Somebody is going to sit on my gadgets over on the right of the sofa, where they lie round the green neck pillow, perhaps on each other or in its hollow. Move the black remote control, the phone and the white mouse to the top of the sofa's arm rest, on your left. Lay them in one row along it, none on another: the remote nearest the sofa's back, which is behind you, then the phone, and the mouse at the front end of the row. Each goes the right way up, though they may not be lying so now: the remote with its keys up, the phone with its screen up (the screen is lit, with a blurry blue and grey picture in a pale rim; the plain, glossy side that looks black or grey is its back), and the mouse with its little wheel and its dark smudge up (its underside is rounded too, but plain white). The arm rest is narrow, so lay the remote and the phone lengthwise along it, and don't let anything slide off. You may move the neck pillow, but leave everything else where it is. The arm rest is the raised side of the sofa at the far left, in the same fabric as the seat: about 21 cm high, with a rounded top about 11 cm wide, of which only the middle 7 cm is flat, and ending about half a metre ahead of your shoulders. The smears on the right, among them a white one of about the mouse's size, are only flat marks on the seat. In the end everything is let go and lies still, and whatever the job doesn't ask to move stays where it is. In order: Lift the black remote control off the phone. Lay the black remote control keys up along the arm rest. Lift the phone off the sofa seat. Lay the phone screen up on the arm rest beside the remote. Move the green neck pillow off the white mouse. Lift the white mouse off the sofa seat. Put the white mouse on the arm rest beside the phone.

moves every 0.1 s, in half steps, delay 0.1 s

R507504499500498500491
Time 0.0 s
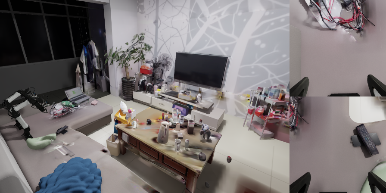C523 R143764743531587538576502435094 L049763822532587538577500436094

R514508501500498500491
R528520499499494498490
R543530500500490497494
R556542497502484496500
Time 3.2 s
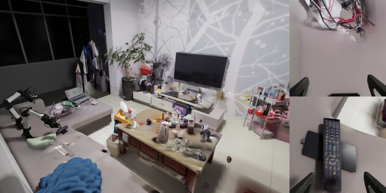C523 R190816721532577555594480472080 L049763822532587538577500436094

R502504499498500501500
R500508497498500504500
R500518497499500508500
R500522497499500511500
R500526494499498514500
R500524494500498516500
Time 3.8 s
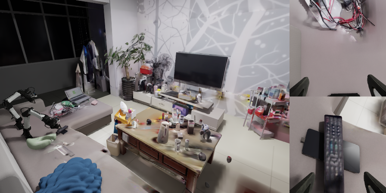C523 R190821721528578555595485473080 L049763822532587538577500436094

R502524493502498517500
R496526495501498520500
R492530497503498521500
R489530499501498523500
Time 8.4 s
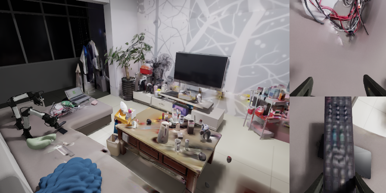C523 R180815730521581555597489479046 L080779817520593530595489470081

R388464591498502501490 L598528479498454489500
R386472595500504503490 L590524476499462490500
R385478596500506503490 L574520476502472493500
R386482595501508502490 L563518475503482495500
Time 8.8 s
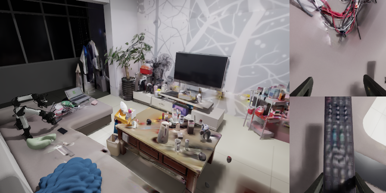C523 R159810747515582555599492486046 L095786811517594529598487485081

R389482589504512499490 L547512478503490497500
R393480587509514498490 L537508479504496499500
R393480575511516498490 L528502487506500500500
R393478568516516500490 L522502492
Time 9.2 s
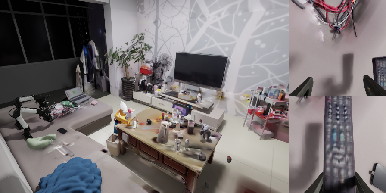C523 R136809762509583555600495492046 L101789806517594529598487486081

R398480556520518499490 L517498498
R401480548521520500490 L511498504
R415480536524520500490 L510496505
R427478531526520499490 L508496506
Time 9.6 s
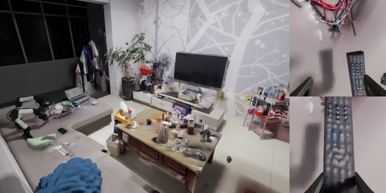C523 R114808769505582557600498494046 L102789805517594529598487486081

R446480523526520499490 L508496506
R456480519526520499490 L510496505
R476478518526520499490 L508496503
R486478517524518498490 L505498503
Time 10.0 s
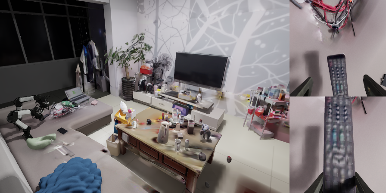C523 R101809769504580560600501493046 L103789805517594531598487486081

R503478519521516497490
R511478519520514496490
R517478520519512494490
R515480521519510494490
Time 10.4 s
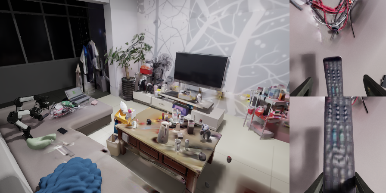C523 R100808769505579561599502489046 L103789805517593531598487486081

R514478520519510494490
R514478520519508494490
R513480518518506493490
R508482519516504494490
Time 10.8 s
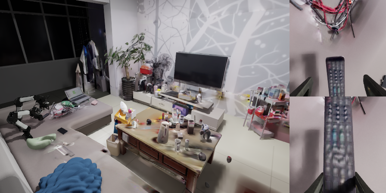C523 R101808770507577563599502487046 L103789806517593531598487486081

R506486516510502497490
R502490511506500498490
R501494507
R500496503
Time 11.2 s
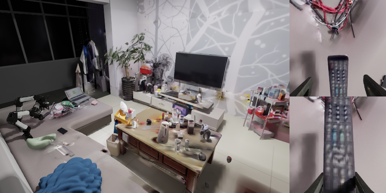C523 R102806771510574567599500485046 L103789806517593531598487486081

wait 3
L502504499
L502508499498500501500
L503518497497500505500
L503526495495500507500
L505534493495500510500
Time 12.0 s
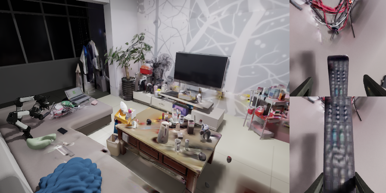C523 R102806772510574567599500485046 L103790806515594531598489486081

L502536490495500510500
L504540489495500510500
L502546487493500511500
L502552487493500514500
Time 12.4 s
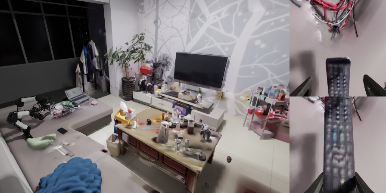C523 R102806772510574567599500485046 L105795806512595530599492487081

L501556486492500515500
L498552486493500514500
L495544485495500512500
L494534487495500510500
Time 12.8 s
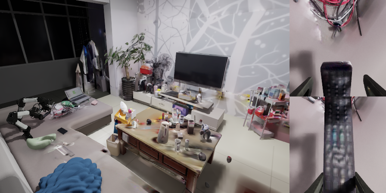C523 R102806772510574567599500485046 L106801805507596528599497487081

L490532488493500511500
L490530488495500510500
R499504498 L488528489495500510500
L488522489495500510500
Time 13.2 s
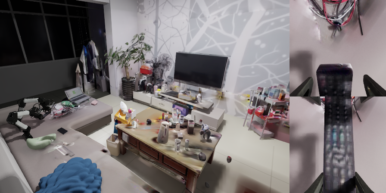C523 R102805772510574567599500485046 L107803805506596527599498487081

L487522488495500510500
L487520488497500508500
L487516488495500507500
L487514488495502507500
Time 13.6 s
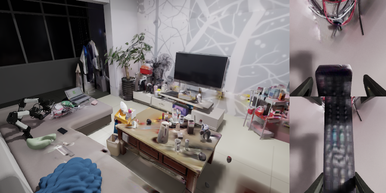C523 R102806772509574567599500486046 L106804805505596527599499487081

L488512489497502505500
L492510491
L495504494
L497498497
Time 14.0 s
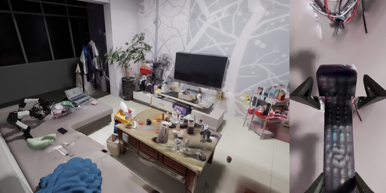C523 R102806772509574567599500486046 L105806804502597526599501487081

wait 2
L502496499
L500496500
L500496500
L500496500
L500494500
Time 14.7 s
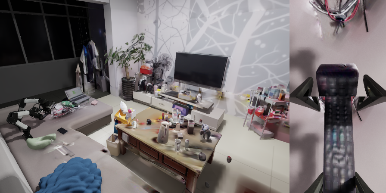C523 R102806772509574567599500486046 L105806804502597525599502487081

L500494500
L500494500
L500494500500500500460
L500494500500500500460
L501494502502500499460
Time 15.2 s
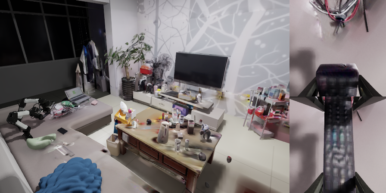C523 R102806772510574566599500485046 L105806804502597525599502487053

L503494500502500499460
L503494500502500499460
L501494502502500499460
L501494502
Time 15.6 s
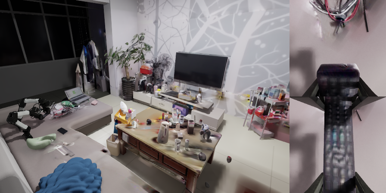C523 R102806772510574566599500485046 L105806804502597525599502487053

L501494502
R500500500500500500535 L501494502
R500500500501500502535 L501496502
R500500500500500500530 L501494502
L501496502
